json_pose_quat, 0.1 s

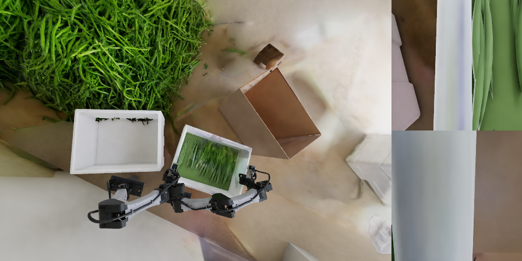R 268 -605 213, 26 8 -96, -4 -99 -9, 23. L 192 -101 225, 54 -3 -84, -5 -100 0, 44. Camera 362 -82 1232, 14 -10 -99, 25 -96 13
{"right": {"position": [0.268, -0.605, 0.213], "rotation": [0.044, -0.990, 0.024, -0.131], "gripper": 0.023}, "left": {"position": [0.192, -0.101, 0.225], "rotation": [0.008, 0.959, -0.021, 0.281], "gripper": 0.044}}

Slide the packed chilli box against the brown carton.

{"right": {"position": [0.266, -0.607, 0.213], "rotation": [0.045, -0.990, 0.026, -0.132], "gripper": 0.000}, "left": {"position": [0.188, -0.100, 0.222], "rotation": [0.006, 0.962, -0.028, 0.273], "gripper": 0.038}}
